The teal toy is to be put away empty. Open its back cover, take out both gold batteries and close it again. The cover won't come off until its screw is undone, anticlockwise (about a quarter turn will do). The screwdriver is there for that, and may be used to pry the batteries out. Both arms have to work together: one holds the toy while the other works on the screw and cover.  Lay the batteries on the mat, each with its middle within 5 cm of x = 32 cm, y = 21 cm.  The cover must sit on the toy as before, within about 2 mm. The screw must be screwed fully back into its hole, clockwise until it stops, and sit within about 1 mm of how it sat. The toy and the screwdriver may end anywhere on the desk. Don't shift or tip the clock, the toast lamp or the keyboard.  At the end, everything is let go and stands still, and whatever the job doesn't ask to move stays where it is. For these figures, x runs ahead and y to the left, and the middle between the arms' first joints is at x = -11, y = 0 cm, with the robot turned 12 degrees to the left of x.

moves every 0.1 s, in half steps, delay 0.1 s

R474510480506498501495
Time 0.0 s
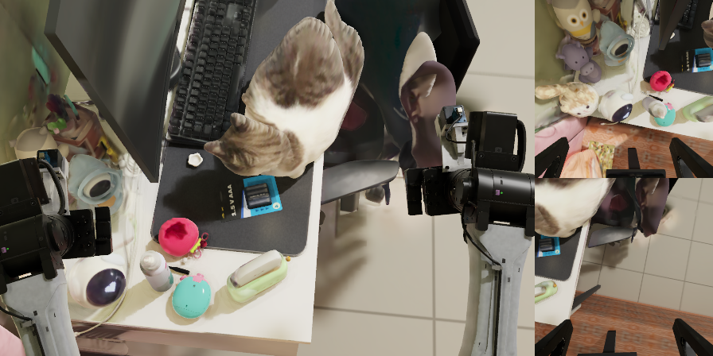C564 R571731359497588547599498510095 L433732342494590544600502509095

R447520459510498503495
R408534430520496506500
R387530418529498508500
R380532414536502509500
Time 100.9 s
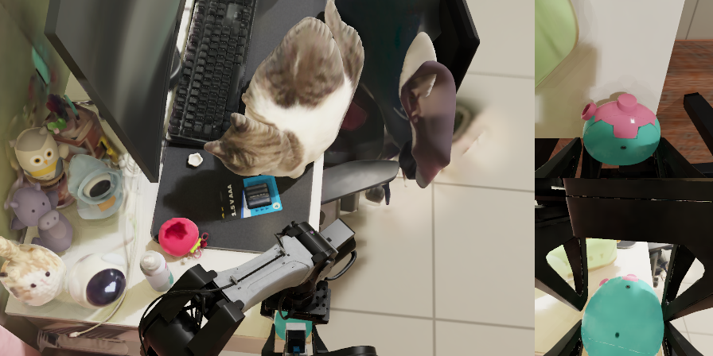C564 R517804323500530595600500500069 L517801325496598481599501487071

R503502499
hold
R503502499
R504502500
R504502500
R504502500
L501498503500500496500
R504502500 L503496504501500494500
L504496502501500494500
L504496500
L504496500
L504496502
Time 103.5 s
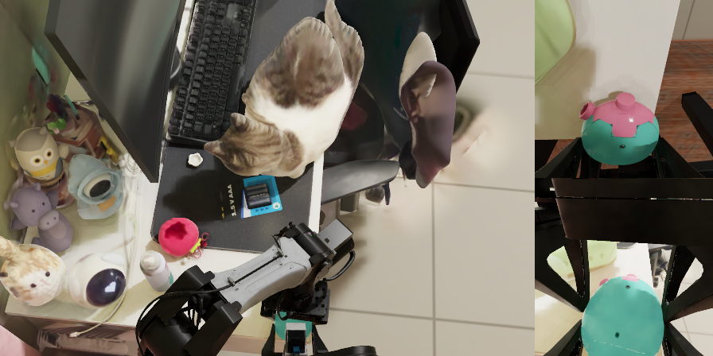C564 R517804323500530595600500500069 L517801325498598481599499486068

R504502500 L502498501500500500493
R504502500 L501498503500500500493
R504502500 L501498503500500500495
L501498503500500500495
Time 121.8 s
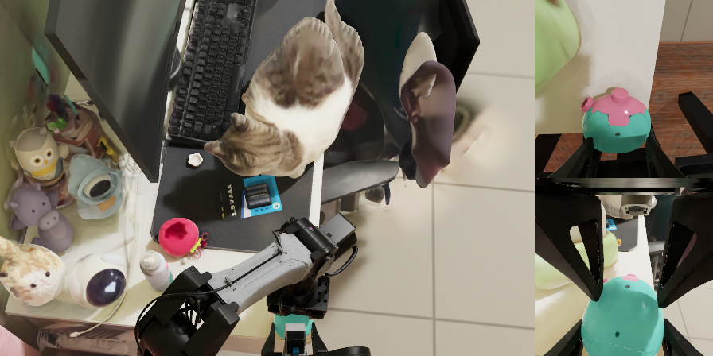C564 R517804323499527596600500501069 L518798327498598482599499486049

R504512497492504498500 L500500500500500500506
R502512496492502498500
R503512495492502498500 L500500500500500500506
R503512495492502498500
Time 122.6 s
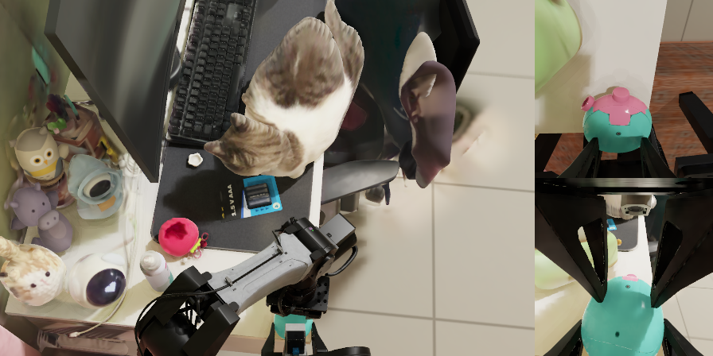C564 R517804323499527596600500501069 L518798327498598482599500486040

R503512495492502498500 L502500501501500498506
R504512497492502498500
R502512496492504498500 L504500502501500498506
R502512496492502498500
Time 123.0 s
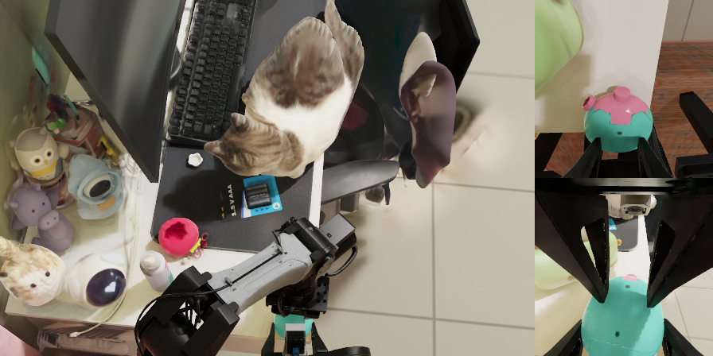C564 R517804323499527596600500501069 L518798327498598482599500486035

R503512495492502498500 L504502502501500498506
R503512495492502498500
R502512496492502498500 L504502502501500498506
R502512496492504498500 L504502502
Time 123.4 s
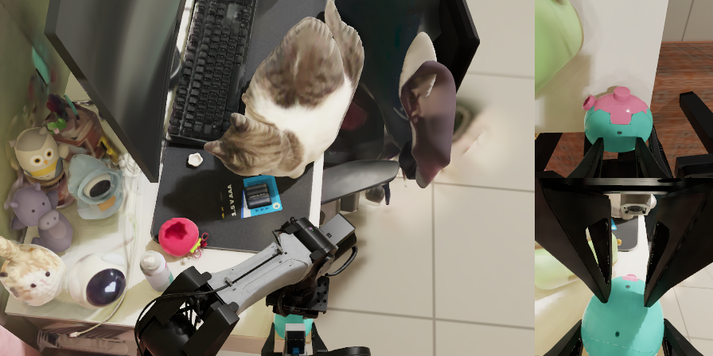C564 R517804323499527596600500501069 L518798327498598482599500486031

R502512496492502498500 L502502501501500498506
R503512495492502498500
R503512495492502498500 L502502501500500500506
R502512496492502498500
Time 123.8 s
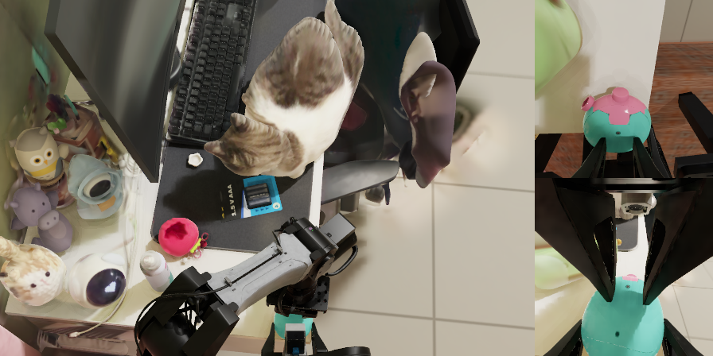C564 R517804323499527596600500501069 L518798327498598483599499486026

R504512497492502498500 L498502499499500502506
R504512497492502498500
R503512495492502498500 L498502499499500502506
R503512495492502498500
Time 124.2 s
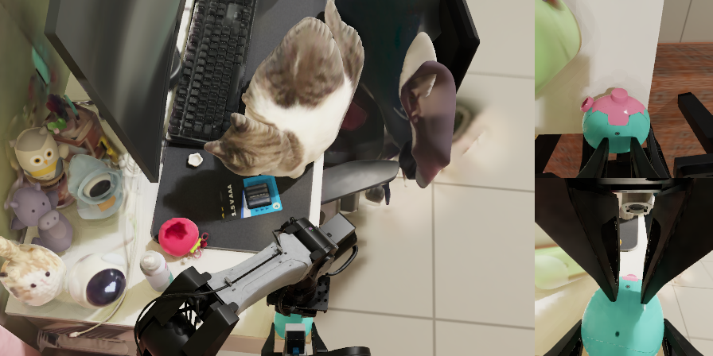C564 R517804323499527596600500501069 L518798327499599483599499486021

R503512495492502498500 L498502499499500502506
R504512497492502498500
R504512497492504498500 L498502499499500502506
R502512496492502498500
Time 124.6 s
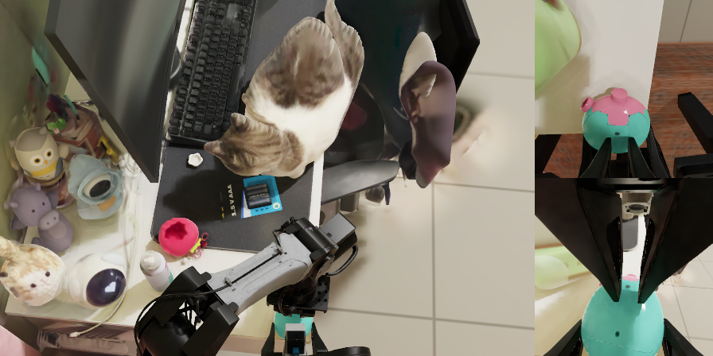C564 R517804323499527596600500501069 L518798327499599483599499486017

R503512495492502498500 L498502499499500502506
R503512495492502498500
R502512496492502498500 L498502499499500502506
R502512496492504498500
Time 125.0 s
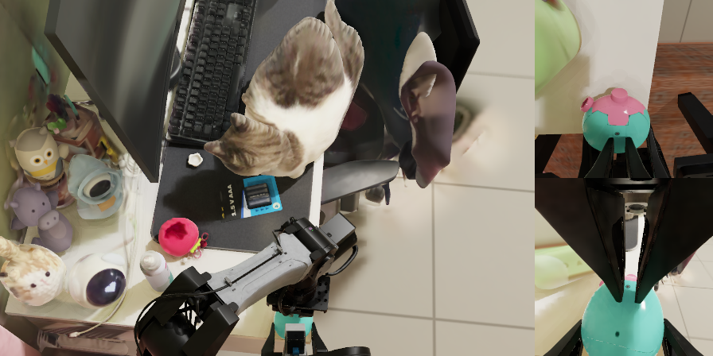C564 R517804323499527596600500501069 L518798327499599483599499486012

R502512496492502498500 L498502499499500502506
R503512495492502498500
R503512495492502498500 L498500499500500500506
R502512496492502498500
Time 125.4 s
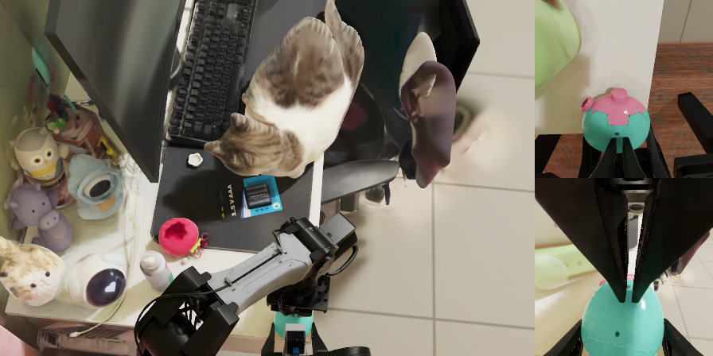C564 R517804323499527596600500501069 L518798327499599483599499486007

R504512497492504498500 L499500497500500500506
R502512496492502498500
R503512495492502498500 L498500499500500500506
R503512495492502498500
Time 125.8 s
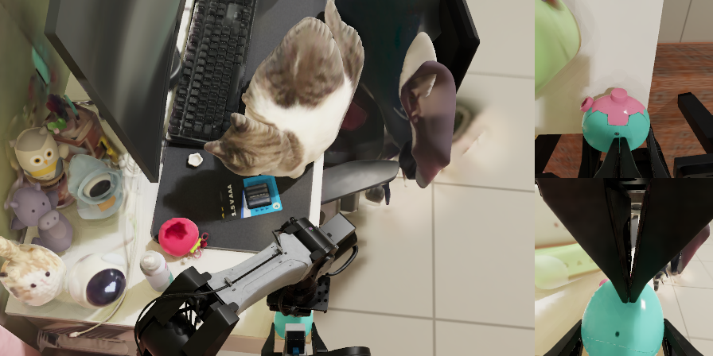C564 R517804323499527596600500501069 L518798327499599483599499486003

R502512496492502498500 L498500499500500500506
R504512497492504498500
R504512497492502498500 L498502499500500500506
R503512495492502498500
R503512495492502498500 L498500499500500500540
R503512495492502498500 L498498499500500500540
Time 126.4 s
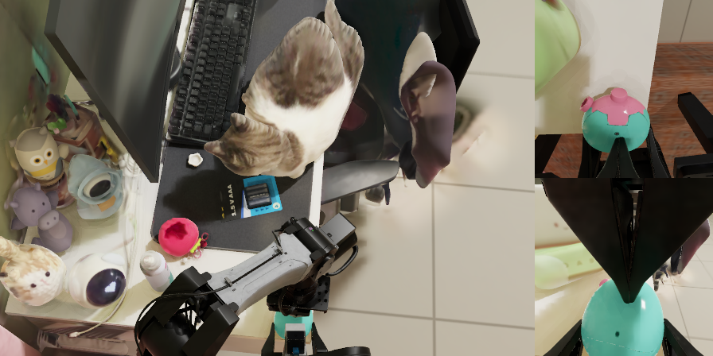C564 R517804323499527596600500501069 L519798327499599483599499486008

R502512496492502498500 L498498499500500500540
R502512496492504498500 L498498499499500502531
R504512497492502498500 L496498498499500502522
R503512495492502498500 L495498497498500504507
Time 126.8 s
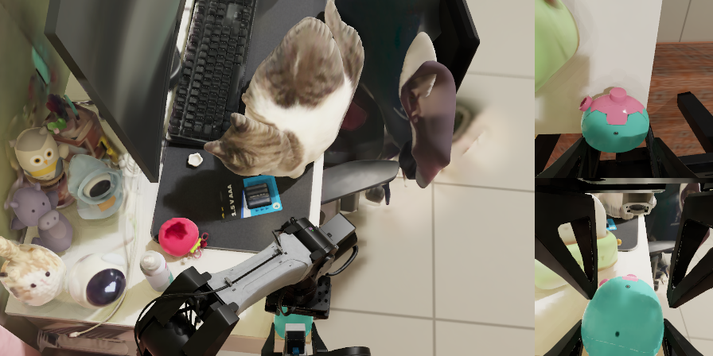C564 R517804323499527596600500501069 L519798327499598483599499486066

R503512495492502498500 L493498496
R503512495492502498500 L493500496495498504500
R502512496492504498500 L495506497
R502512496492504498500 L496510498
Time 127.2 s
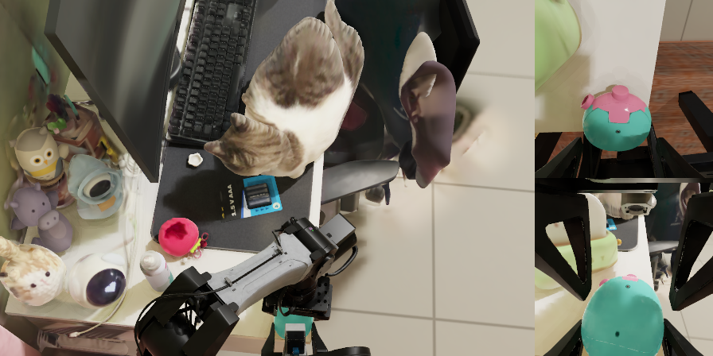C564 R517804323499527596600500501069 L518798326498598482599499486069

R502512496492502498500 L497514501
R503512495492502498500 L497516501
R503512495492502498500 L497518501
R502512496492502498500 L498516499
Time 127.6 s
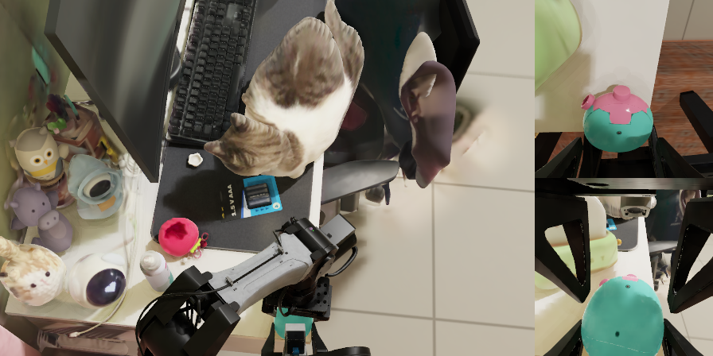C564 R517804323499527596600500501069 L518798326497598481599500486069

R504512497492504498500 L498516499
R502512496492502498500 L499514502
R503512495492502498500 L501512503
R503512495492502498500 L501512503
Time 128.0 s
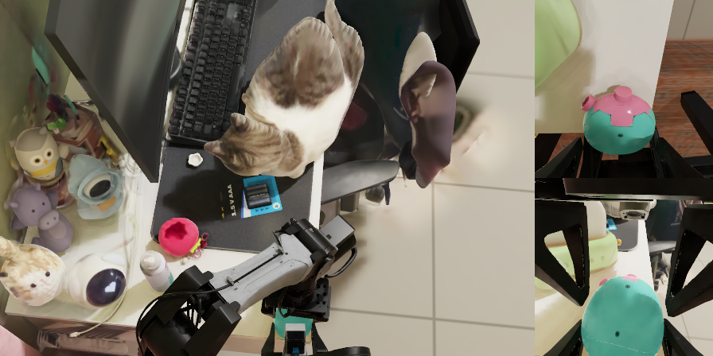C564 R517804323499527596600500501069 L518799326497598481599500486069

R502512496492502498500 L501512503
R502512496492504498500 L499510502
R502512496492502498500 L499506502
R503512495492502498500
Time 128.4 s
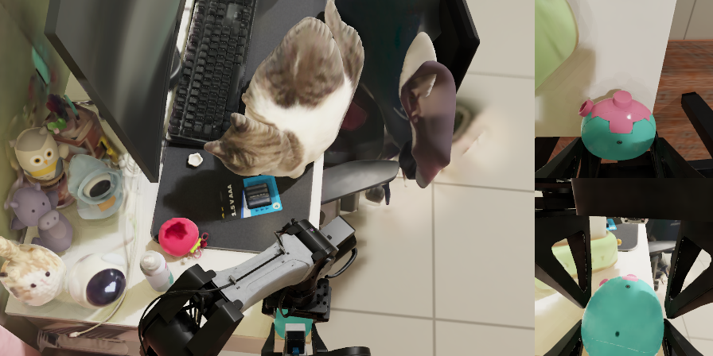C564 R517804323499527596600500501069 L518800326497598481599500487069

R503512495492502498500
R502512496492502498500
R502512496492502498500
R502512496492504498500
R502512496492502498500
R503512495492502498500
R503512495492502498500
R502512496492502498500
R502512496492502498500 L498500499
R502512496492502498500 L498500499
R503512495492502498500 L498502499
R502512496492502498500 L500500500
R502512496492502498500
R502512496492504498500
R503512495492502498500
R503512495492502498500
R502512496492502498500
R504512497492504498500
R502512496492502498500
R503512495492502498500
R503512495492502498500
R502512496492502498500
R504512497492504498500
R502512496492502498500
R503512495492502498500 L500500500500500500495
R503512495492502498500 L500500500500500500495
R502512496492502498500 L500500500500500500493
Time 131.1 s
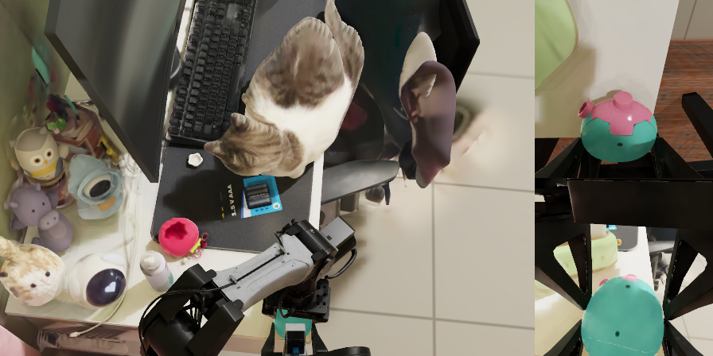C564 R517804323499527596600500501069 L517801326497598481599501487066

R502512496492502498500 L502500501501500498493
R502512496492502498500 L502500501501500498493
R503512495492502498500 L502500501501500498495
R502512496492502498500 L502500501501500498506
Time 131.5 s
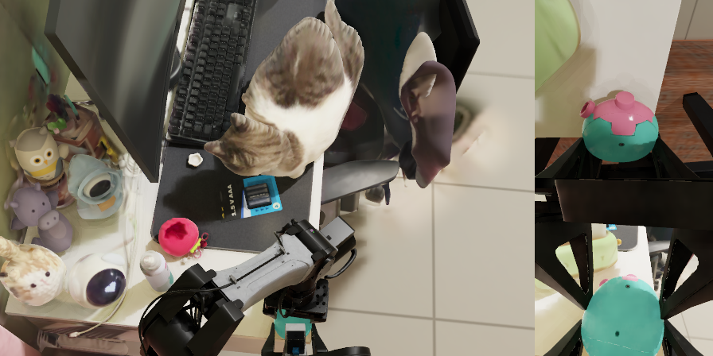C564 R517804323499527596600500501069 L517801326496598481599501487063

R502512496492502498500
R502512496492502498500
R503512495492502498500
R503512495492502498500
R502512496492502498500
R502512496492502498500
R502512496492502498500
R502512496492502498500
R502512496492502498500
R502512496492502498500
R503512495492502498500
R503512495492502498500
R502512496492502498500
R502512496492502498500
R502512496492502498500
R503512495492502498500
R502512496492502498500
R502512496492502498500 L500498500
R502512496492502498500
R503512495492502498500
R503512495492502498500
R502512496492502498500
R502512496492502498500
R502512496492502498500
R502512496492502498500
R503512495492502498500
R503512495492502498500
R502512496492502498500
R502512496492502498500
R502512496492502498500
R502512496492502498500
R502512496492502498500
R502512496492502498500 L500498500
R503512495492502498500 L501496498
R503512495492502498500 L501496498
R502512496492502498500 L501496498
R502512496492502498500 L501496498
R502512496492502498500 L501496498
R503512495492502498500 L501496498
R503512495492502498500 L501496498
R502512496492502498500 L501496498
R502512496492502498500 L501496498
R502512496492502498500 L500496500
R502512496492502498500 L500496500
R502512496492502498500 L500496500
R503512495492502498500 L500496500
R503512495492502498500 L500496500
R502512496492502498500 L500496500
R504512497492502498500 L500496500
R502512496492502498500 L500496500503500499500
R503512495492502498500 L500494500
R503512495492502498500 L500494500
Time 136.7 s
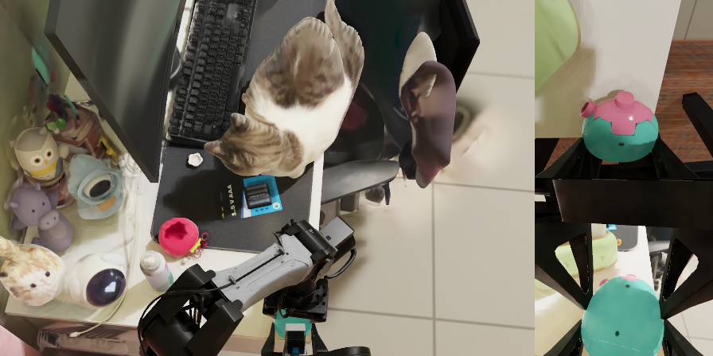C564 R517804323499527596600500501069 L517800326497598481599500487063

R502512496492502498500 L497496501
R502512496492502498500 L496502500501500503506
R502512496492502498500 L494508499
R502512496492502498500 L494510499498500504506
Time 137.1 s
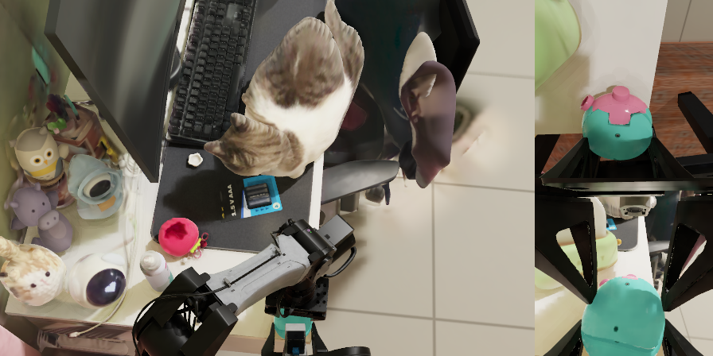C564 R517804323499527596600500501069 L518798326499598482599498487057

R502512496492502498500 L500500500500500500500
R503512495492502498500 L500500500500500500506
R503512495492502498500
R502512496492502498500 L500500500500500500506
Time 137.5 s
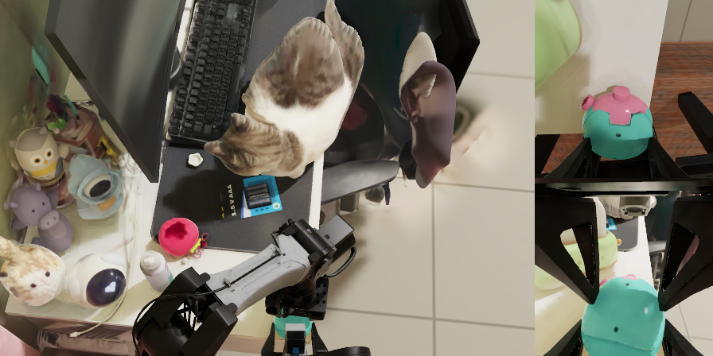C564 R517804323499527596600500501069 L518798326499598482599498487053

R502512496492502498500
R502512496492502498500 L500500500500500500506
R502512496492502498500
R502512496492502498500 L503500499500500500506
